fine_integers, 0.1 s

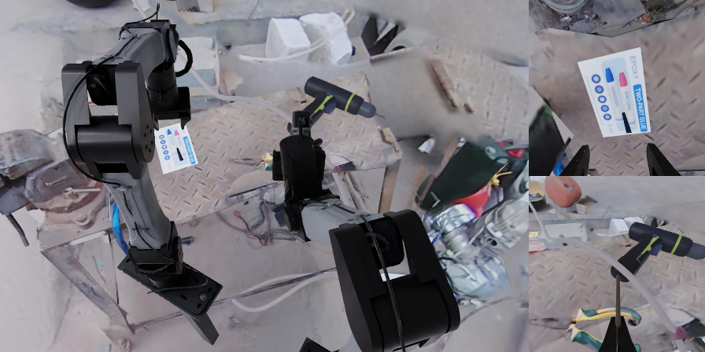R 350 100 107, 79 44 -43, 49 -87 1, 3. L 268 382 91, -2 9 -100, 63 -77 -9, 53. Camera -104 -88 771, 45 27 -85, 51 -86 0
35048,10005,10736,-23726,-6241,-15078,301,26786,38242,9102,-28701,-10209,-184,5344

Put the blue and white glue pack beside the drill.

35046,9997,10728,-23729,-6242,-15077,0,27144,38090,7532,-28783,-12505,223,5592
